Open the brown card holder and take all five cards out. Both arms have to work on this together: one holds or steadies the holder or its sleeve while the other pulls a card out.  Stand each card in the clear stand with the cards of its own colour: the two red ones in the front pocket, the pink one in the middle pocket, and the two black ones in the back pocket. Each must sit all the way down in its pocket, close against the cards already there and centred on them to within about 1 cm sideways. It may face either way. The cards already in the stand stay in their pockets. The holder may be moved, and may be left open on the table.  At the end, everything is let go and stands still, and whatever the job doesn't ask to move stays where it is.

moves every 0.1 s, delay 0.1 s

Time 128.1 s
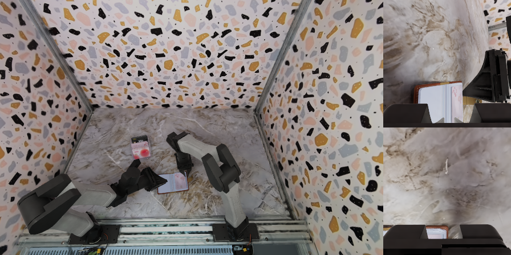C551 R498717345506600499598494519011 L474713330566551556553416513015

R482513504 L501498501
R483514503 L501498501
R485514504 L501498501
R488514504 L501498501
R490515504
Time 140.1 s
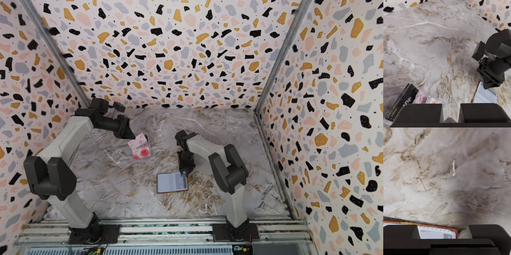C551 R495717345479598494597521511021 L431677372571565526558466426000

R494503500500497506500 L489518518505522513500
R494503500500498505500 L489521519505521515500
R493503500500498505500 L489522520505521515500
R493503500500498505500 L490523515504519514500
R493503500500498505500 L494526509502518513500
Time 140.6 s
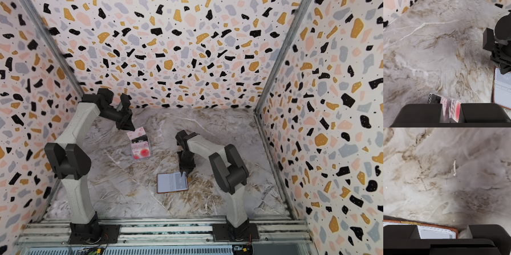C551 R494717345479598494597522512021 L427679386567571520544483412000

R494503500500498505500 L497528498496513509500
R493503500500498505500 L499529493492509506500
R494503500500498505500 L499529489490506503500
R493503500500498505500 L499527489490504502500
R493503500500498505500 L500524491491503501500
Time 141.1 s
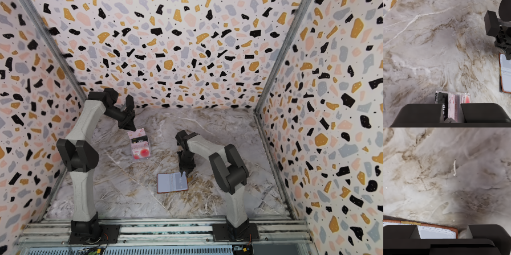C551 R494717345479598494597522512021 L426685388565575513534486407000

R494503500500498505500 L500521492492502501500
R493503500500498505500 L500522492492501501500
R493503500500498505500 L501522492492501500500
R494503500500498505500 L501524491491501500500
R494503500500498505500 L501526491491501500500
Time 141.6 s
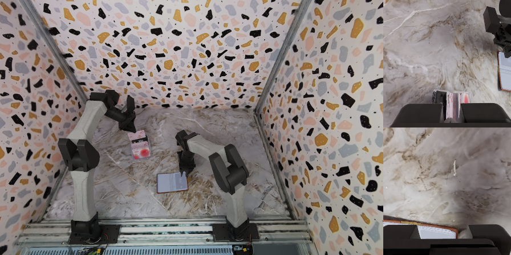C551 R494717345479598494597522512021 L426687387565576510533484407000

R493503500500498505500 L501524492491501500500
R494503500500498505500 L501522493492501500500
R493503500500498505500 L501520495493501500500
R493503500500498505500 L501518494494501500500
R494503500500498505500 L501517494494501500500
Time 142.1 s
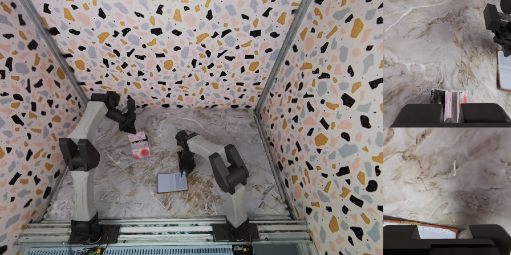C551 R494717345479598494597522512021 L426689387564576508533482408000

R494503500500498505500 L501517494494501500500
R494503500500498505500 L501517494494501500500
R493503500500498505500 L501517494494501500500
R494503500500498505500 L501517494494501500500
R494503500500498505500 L501515495495501500500
R493503500500498505500 L501512497496501500500
R494503500500498505500 L501506498
R494503500500498505500 L501501499
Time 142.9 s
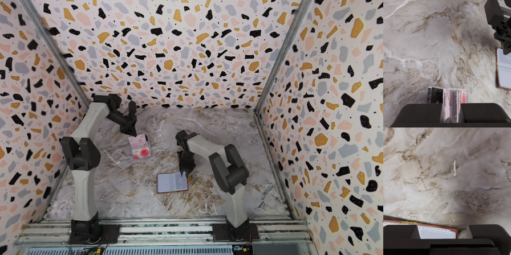C551 R494717345479598494597522512021 L426693385564577504533477408000

R493503500500498505500
R493503500500498505500 L501499499
R494503500500498505500
R494503500500498505500
R494503500500498505500
R493503500500498505500 L501499499
R493503500500498505500 L501499499
R494503500500498505500 L501499499
R494503500500498505500 L501498500
R494503500500498505500 L501498500
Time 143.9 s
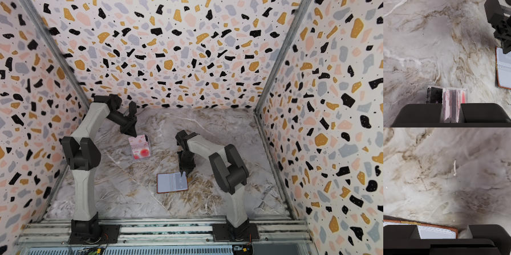C551 R494717345479598494597522512021 L426693385564577503533476408000

R493503500500498505500 L501498500
R494503500500498505500 L501498501
R494503500500498505500 L501498501
R493503500500498505500 L503498501
R493503500500498505500 L504498501
R494503500500498505500 L505498501
R494503500500498505500 L506498501
R494503500500498505500 L505498501
R494503500500498505500 L504498501
R493503500500498505500 L503498501
R493503500500498505500 L502498502
R494503500500498505500 L502498502
R494503500500498505500 L502498502
R494503500500498505500 L502498502
R493503500500498505500 L502498502
R493503500500498505500 L502498502
R494503500500498505500 L502498502
R494503500500498505500 L502498502
R494503500500498505500 L502498502
R494503500500498505500 L501498502
R494503500500498505500 L501498502
R493503500500498505500 L501498502
R493503500500498505500 L501498502
R494503500500498505500 L501498502
R494503500500498505500 L501498502
R493503500500498505500 L501498502
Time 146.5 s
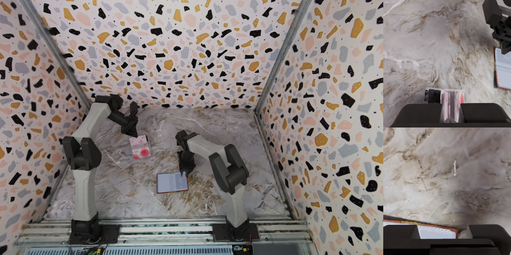C551 R494717345479598494597522512021 L427693385564577502532476408000

R494503500500498505500 L501498502
R494503500500498505500 L500498501
R494503500500498505500 L500498501
R493503500500498505500 L500498501
R493503500500498505500 L500498501
R494503500500498505500 L500498501
R494503500500498505500 L500498501
R494502500500498505500 L500498501
R494502500500498505500 L500498501
R494502500500498505500
R494502500500498505500
R489500500500498508500
R485499500499498512500
R481499500499498514500
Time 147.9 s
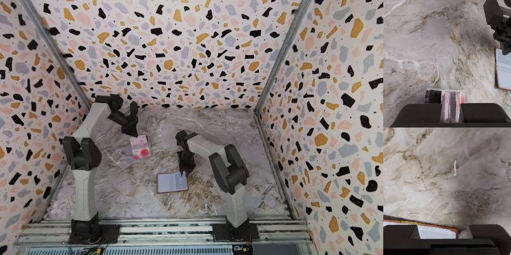C551 R494717345478597493597523512021 L427693385564577503532476408000

R479498500499498515500
R479497500499498515500
R480496501500498515500
R479496501500499515500
R477495501500498516500
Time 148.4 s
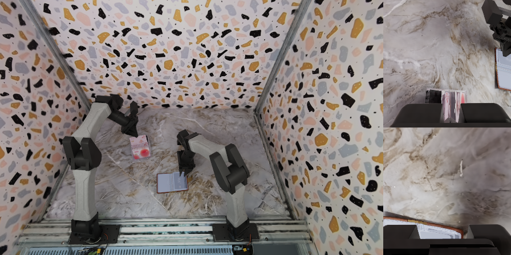C551 R492717344471595491595530510021 L427693385564577503532476408000

R478494501501498515500
R479494501501498513500
R481493502502498512500
R481493501502498511500
R482493502502498511500
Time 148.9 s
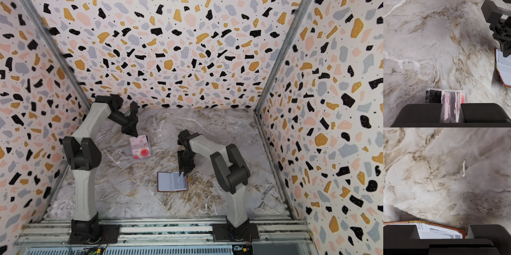C551 R492717344467594490594533510022 L427693385564577503532476408000

R483492502502498511500
R483491502502498511500
R500500500500500500500
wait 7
R499497500500499503500 L500504499499500499500
R498496500501499506500 L500509498498500499500
R498494500501498508500 L500514497497500499500
R496492499502497511500 L499519495495500499500
R495489499502497510500 L499523493493500499500
R493487499502497509500 L499523492493500499500
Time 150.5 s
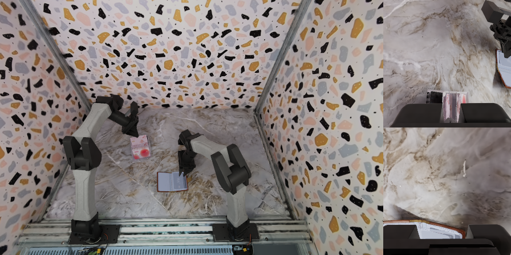C551 R492717344464593490592537510022 L428694386565576503532476408000

R491484499502497507500 L499526492493500499500
R489481498502498507500 L499529491492500499500
R484477498502498507500 L499529491492500499500
R480474498502498507500 L499528492492500499500
R476470498502498506500 L499530492492500499500
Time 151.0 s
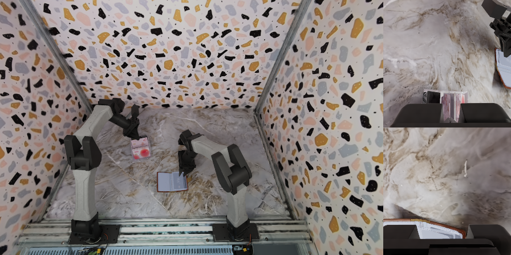C551 R491716344463592490592538511022 L428699384567575500531472409000

R473466498502499505500 L499532491491500499500
R473465498501500502500 L498530491492500499500
R474467497501501500500 L498527492492500500500
R471473495500501498515 L497524493493500500500
R468482493499502497515 L497522494494500500500
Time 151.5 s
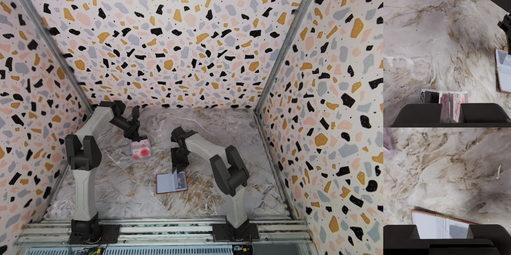C551 R482708344462592493591539515026 L429701383567574499531470410000

R468490492498502497521 L497522494493500500500
R472496492497503497513 L497522494493500500500
R477497493497503498507 L497522494493500500500
R484496496497503499500 L497522494494500500500
R486496498498503500500 L497521494494500500500
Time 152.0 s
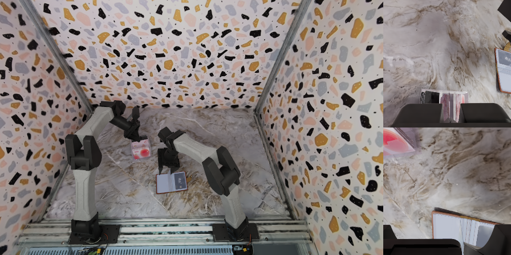C551 R471707342464593493592536516052 L429702383567574498531470410000

R487497499 L497519494494500500500
R487498498 L498516494495500500500
R486498498 L498515495495501500500
R486497499 L498514494495501500500
R485497500 L498514495496500501500
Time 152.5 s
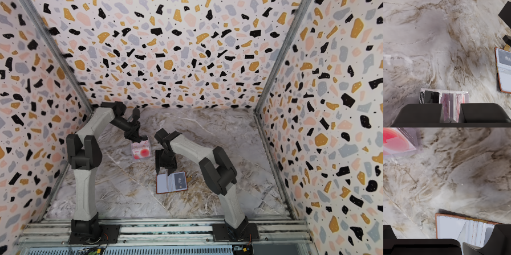C551 R468708341466594492593535514052 L429704383568574497531468410000

R485497501 L497512495496500501500
R487496501 L497511495496500501500
R489495502 L497511495496500501500
R491493503 L497511495496501501500
R491493504 L496511495496500501500
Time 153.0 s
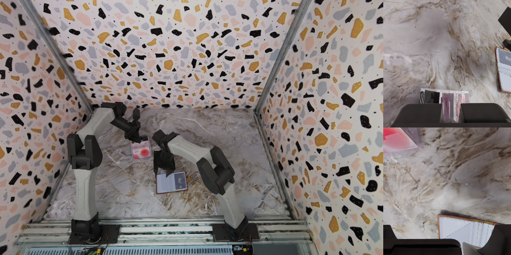C551 R466709340467594492593534513052 L429704383568574497531468411000

R491493503 L496511495496500501500
R491493503 L496511495496500501500
R491493503 L497511495496500501500
R491493503 L497511495496500501500
R491493503 L497511495496501501500
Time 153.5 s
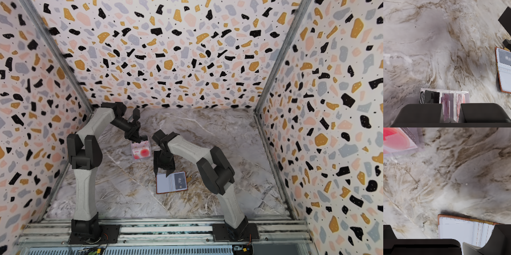C551 R466709340467594492593534513052 L429704383568574497531468411000

R491493503 L498511495496501501500
R491493503 L498511495496500501500
R493494502 L497509495
R494496501 L497508495
R494496501 L497508495
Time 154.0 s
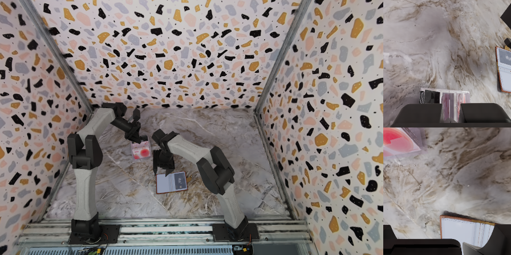C551 R465708340466594492593535513052 L429705383568574496531467411000

R494496501 L498508495
R494496501 L498508495
R494496501 L498508495
R494496501 L497508495
R495497500 L497508495
R497498499 L497508495
R498499498 L498508495
R499499499 L498508495
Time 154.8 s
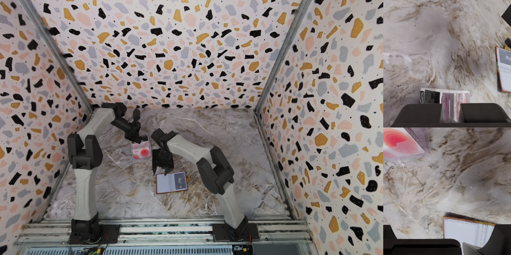C551 R464708341465593493593536513052 L429705383568574496531467411000

L497508495
L497508495
L497508495
L498509494
R499499499 L497511493
L497512492
L497511493
L497507495
L497505496
L496504495
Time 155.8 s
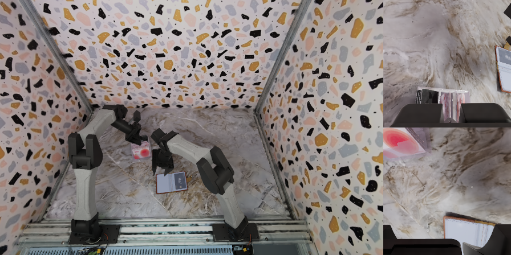C551 R464708341465593493592536513052 L429708381569573495531464412000

L495504495
L495503495
L495503495
L495503495
L495503495
L495503495
L496503495
L496503496
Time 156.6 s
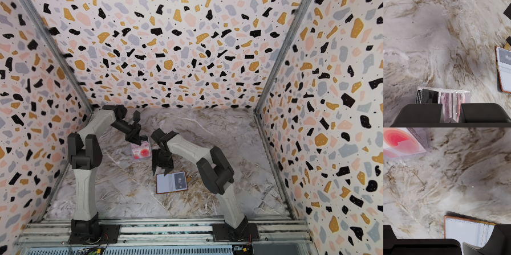C551 R464707341464593493592536513052 L430708381569572495531465412000

L496503496
L496503497
L497502498
L497501500
L497500501
L497498503
L497498503500501502514
L497499503500501502508
L498502502499501501507
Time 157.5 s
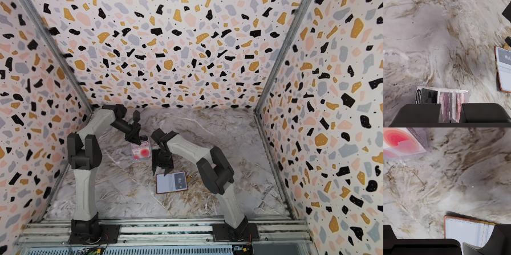C551 R464707341464593493592536513052 L429707381568573495531465412007

L498502503
L498502503500501501507
L498502503
L498502503
L498502503
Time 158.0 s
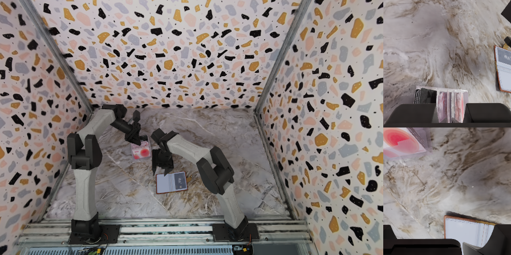C551 R464707341464593493592536513052 L429707381568573495531465412006

L499502503
L499502502
R515500502501500494490 L499496503
R530499505502499488490 L498490503
R532499504502499487500 L498489503
R542498507503499483490 L498483502501500502500
R550498508504498481487 L499479499502501503500
R545497507504498483500 L498480499502500503500
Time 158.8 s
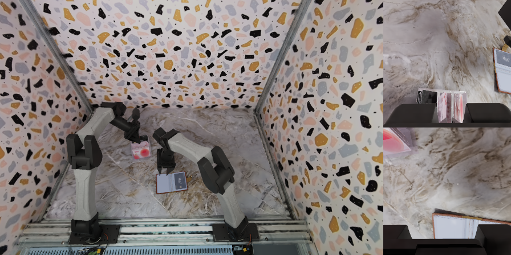C551 R471707342474596493595527513031 L429703382568573496531466411006

R548496507504498482490 L499475497503498501500
R551493507505497480488 L501470494503496500500
R544492506505497483500 L501469493503495500500
R543495507505497484494 L505471486501489497500
R543498507505497484490 L509478481499484494500
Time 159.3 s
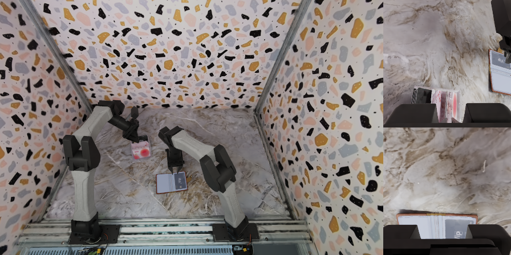C551 R485708344494600494599507515016 L429698379568574498534466412006

R538504506505497488500 L513482477496480491507
R533509504504498491500 L516480482498477489507
R527515501502498494500 L518478488499476487508
R520516503504498497500 L519477489499476486500
R512510506505498500500 L520478490499476486505
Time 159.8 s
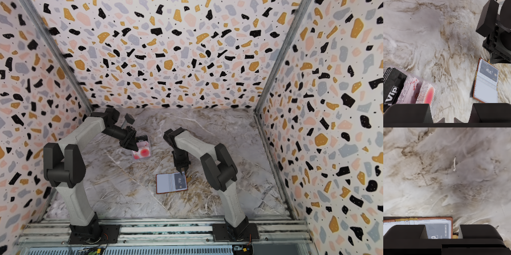C551 R495712344506600493599495516011 L432696364571570507551455427014

R508504507506498500500 L521480489499476486500
R505498508506498501500 L522483488498476486506
R505497506505498501500 L525484488498476485505
R506496505505498500500 L527486489498477485500
R507496504504498500500 L526488489497476485500
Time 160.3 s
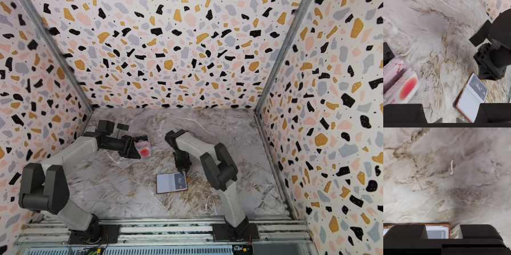C551 R496715345506600495599495516011 L439696352574563524565443449020

R507496503504499500500 L526491491497476486500
R507496503504499500500 L525494492497475487500
R507496503504499500500 L525497492497474488500
R507496503504499500500 L525499493497473488500
R507496503504499500500 L526501494497472488496
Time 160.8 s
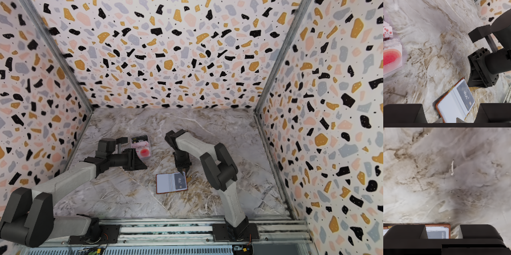C551 R496715345506600495598495517011 L449699339573556538567431473020

R506495503504499500500 L526501495497472487500
R504493503504499500500 L525502496497471486500
R504493503504499500500 L524502496497470486500
R504493503503499500500 L524501500497470486500
R504493502503499500500 L523498505498472486500
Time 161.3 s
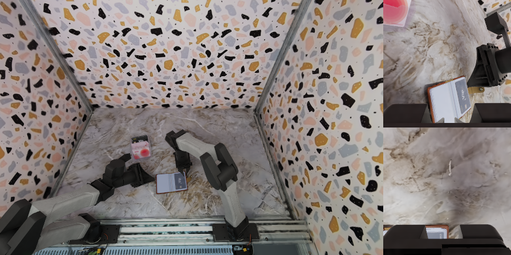C551 R497716345507600495598494517011 L460708328566555551565424497015

R504493502503499500500 L516492513500476488500
R504493502503499500500 L514494517501481490500
R504493502503499500500 L513497516502486493500
R504493502503499500500 L515501512502491495500
R503494502503499501500 L514501509501494496500
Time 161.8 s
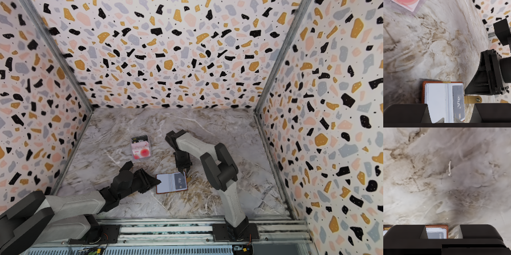C551 R497715345507600496598494517011 L468710328559551563558419511015

R503496501 L512498509502495496500
R502499501 L512496509502496496500
L513496508502497496500
L513497507502497496500
L514496507502498496500
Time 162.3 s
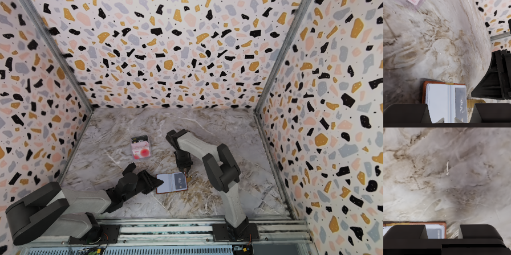C551 R497714346506600498598495518011 L470714329557551565557419514015

L513493507502498496500
L511491508502498496500
L510490507502498496500
L509490507502499497500
L509491506501499497500
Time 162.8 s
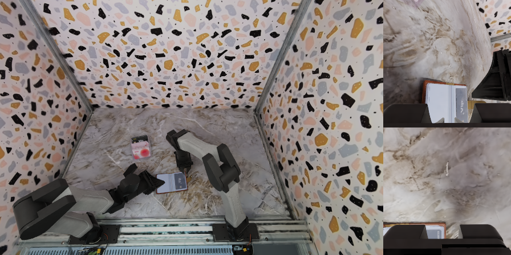C551 R497714346506600498598495518011 L472714329557550566556418514015

L509491506501499497500
L509492506501499497500
L509492506501499497500
L509492506
L509491506
L509492506
L509491506
L509491506
L509492506
L509491506
L509491506
L509491506
L509492506
L509492506
L509491506
L509490506502500498500
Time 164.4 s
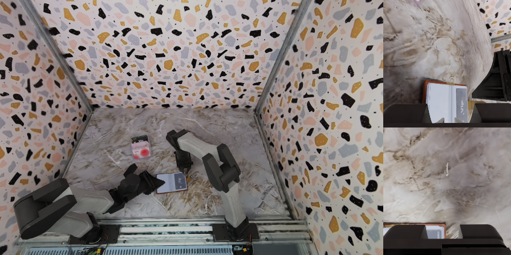C551 R497714346506600498598495518011 L472715329556550566555418515015

L509490506502500498500
L508491506502500498500
L508491506
L508492505
L508492505
R500503500 L508492505
R500507500 L507492505
R500511500 L507492505
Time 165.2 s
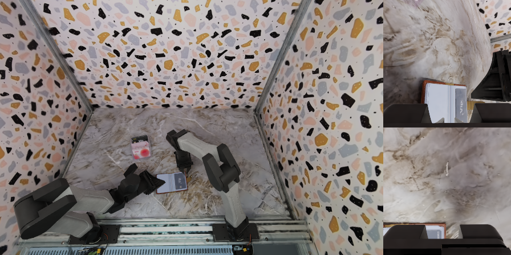C551 R498714346506600498598495518011 L472714330556550566555418515015

R499513501 L506493505
R498515502 L505494504
R497515503 L505494504
R497514503 L505495504
R498513503 L505495504
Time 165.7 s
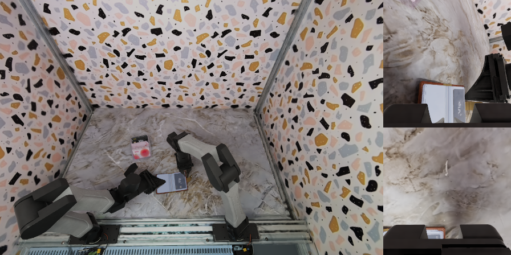C551 R498717345506600498598495518011 L473714330557549566555418515015

R498513503 L505495504
R498513502 L505495503
R498513502 L505495504
R498513502 L505495504
R498512502 L505495504
R498512502 L505495503
R493512502 L505495503
R488512502 L504496503
R485511502 L503498502
R483511503 L502498502
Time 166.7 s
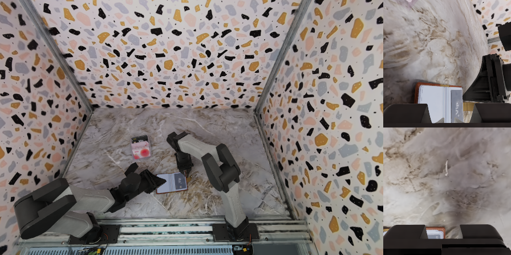C551 R498717345506600498598495518011 L473713330557548566554417514015

R481511503 L502498502
R479512503 L502498502
R479512503 L502498502
R480514503 L502498502
R482514503 L502498502
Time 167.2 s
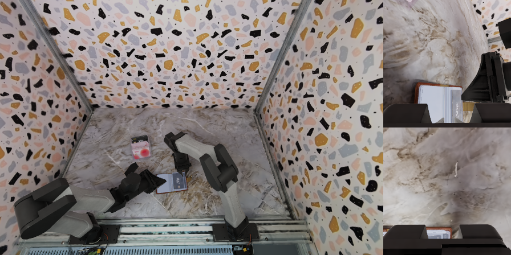C551 R495717345506600499598495519011 L473713330557548566554417514015

R485515503 L502498502
R487515504 L502498502
R488515504
R488515504
R488515504
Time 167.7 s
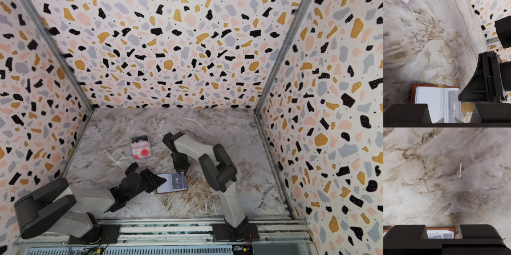C551 R494717345506600499598494519011 L474712331557548567554417513015

R488515504
R500500500500500500500
hold
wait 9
L506505502
L511509504
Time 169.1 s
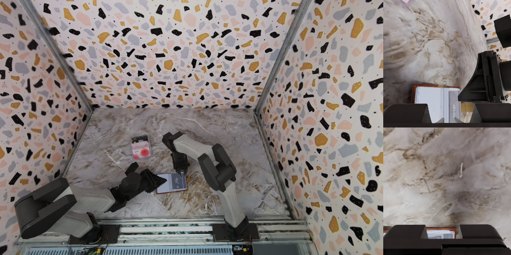C551 R494717345506600498598494519011 L474712331557548567554417514015

L511507504
L512500505502500497500
L511501504502500498500
L510500503
L510500502
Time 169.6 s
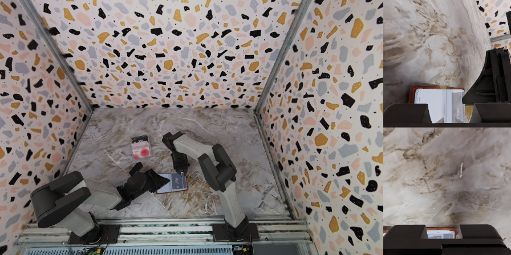C551 R494717345506600498598494519011 L478716333557550566555418515015

L509499502
L509498502
L509498502
L509499502
L509500502
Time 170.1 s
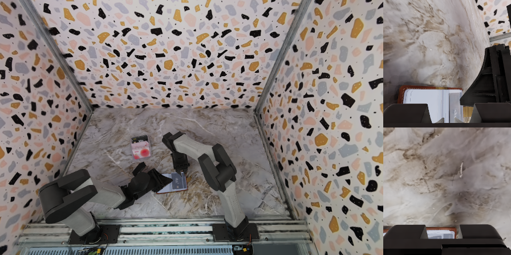C551 R494717345506600498598494519011 L481716333557549566554417514015

L505502501
L500503500
L500503500
L500503500
L500503500
L500503500
L500503500
L500503500
L501503500
L503503501
L503503501
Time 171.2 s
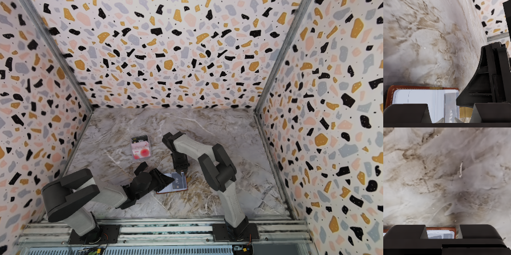C551 R494717345506600499598494519011 L483716334558548566553416513015

L503503500
L503503500
L502503500
L502503500
L502503500
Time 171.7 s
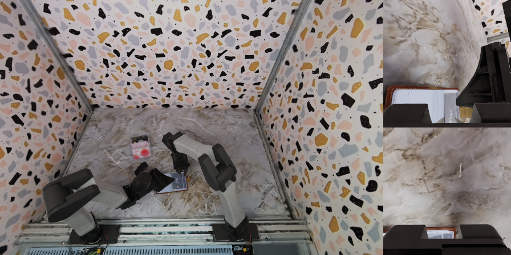C551 R494717345507600499598494519011 L483716334558547567553417513015

L502503500
L502503500
L502503500500500500485
L502503500500500500485
L504499500
R498501499 L504498501
R498501499 L504498500
